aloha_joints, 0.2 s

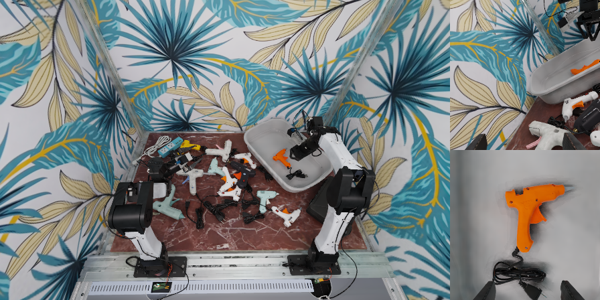R joints -4 113 103 -61 -9 -34, 457 -309 141, 33 13 -94, 52 -85 6, 55. L joints 2 101 40 73 58 24, 406 173 220, 54 -83 10, -66 -50 -56, 60. Camera -112 64 878, 63 -2 -78, -2 -100 1
[0.032, 1.758, 0.701, 1.269, 1.011, 0.418, 0.65, -0.065, 1.970, 1.803, -1.060, -0.153, -0.601, 0.60]

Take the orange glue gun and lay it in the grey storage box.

[0.032, 1.758, 0.701, 1.269, 1.011, 0.418, 0.65, -0.076, 1.956, 1.819, -1.102, -0.198, -0.598, 0.60]
